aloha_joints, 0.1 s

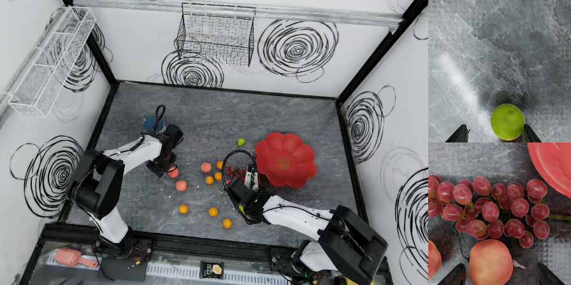R joints 54 88 37 -20 29 49, 234 -123 37, 56 -6 -82, -2 -100 5, 62. L joints -21 103 62 -49 -12 -80, 296 230 33, 5 20 -98, 86 -50 -6, 50. Camera -38 4 896, 48 3 -88, 9 -100 2
[-0.359, 1.799, 1.078, -0.859, -0.203, -1.402, 0.55, 0.943, 1.536, 0.653, -0.350, 0.504, 0.859, 0.68]

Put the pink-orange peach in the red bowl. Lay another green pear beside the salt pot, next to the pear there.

[-0.342, 1.832, 1.045, -0.736, -0.196, -1.384, 0.52, 0.923, 1.607, 0.626, -0.199, 0.478, 0.822, 0.64]
